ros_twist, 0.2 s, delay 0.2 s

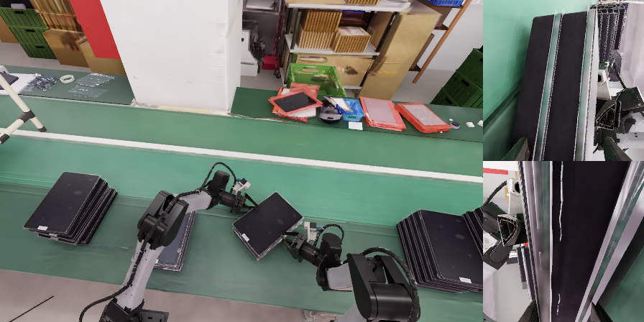R 312 -167 61, 54 78 -31, -13 -29 -95, 43. L 422 -45 63, -13 -96 -26, -15 -25 96, 62. Camera -42 -14 890, 66 4 -75, 10 -99 3

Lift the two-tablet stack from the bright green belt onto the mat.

right_twist: {linear: {x: -0.002, y: 0.000, z: 0.001}, angular: {x: 0.00, y: 0.00, z: 0.00}}
right_gripper: {position: 0.032}
left_twist: {linear: {x: -0.003, y: -0.001, z: 0.000}, angular: {x: 0.00, y: 0.04, z: -0.01}}
left_gripper: {position: 0.062}
